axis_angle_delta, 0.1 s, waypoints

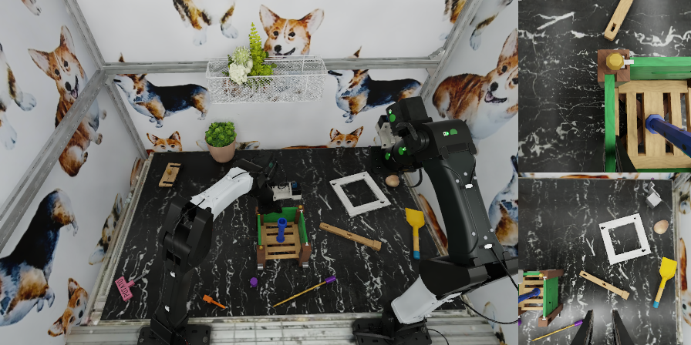R 331 -263 349, 48 0 -88, -1 -100 0, 18. L 356 -12 114, -2 -49 -87, -100 0 2, 8. Camera -130 61 891, 64 -1 -76, -3 -100 -1

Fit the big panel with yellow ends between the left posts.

right position: 0.0 0.0 0.0; rotation: -1.00 -0.08 -0.02 0.5; gripper: 1.7
left position: 1.0 0.6 -0.1; rotation: 0.09 -0.93 -0.37 1.2; gripper: 0.0
